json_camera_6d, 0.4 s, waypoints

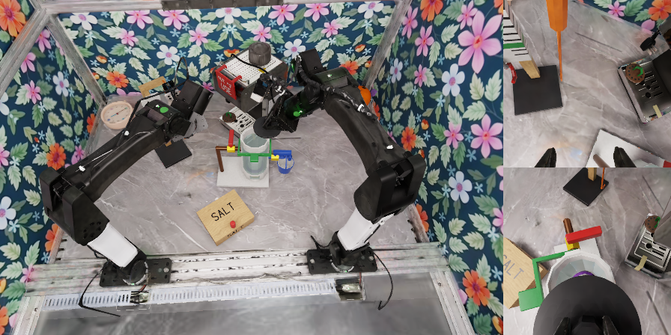R 47 -125 778, -62 25 74, 29 -81 52, 20. L -186 -132 822, -15 -19 97, 91 -40 6, 41. Camera 875, -1 -53 -85
{"right": {"position": [0.047, -0.125, 0.778], "rotation": [-0.727, -0.537, -0.428, 0.291, -0.806, 0.516], "gripper": 0.020}, "left": {"position": [-0.186, -0.132, 0.822], "rotation": [-0.376, -0.897, -0.231, 0.914, -0.400, 0.063], "gripper": 0.041}}

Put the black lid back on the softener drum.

{"right": {"position": [0.012, -0.119, 0.792], "rotation": [-0.714, -0.541, -0.444, 0.304, -0.811, 0.499], "gripper": 0.006}, "left": {"position": [-0.180, -0.119, 0.816], "rotation": [-0.386, -0.922, -0.020, 0.922, -0.386, 0.000], "gripper": 0.048}}
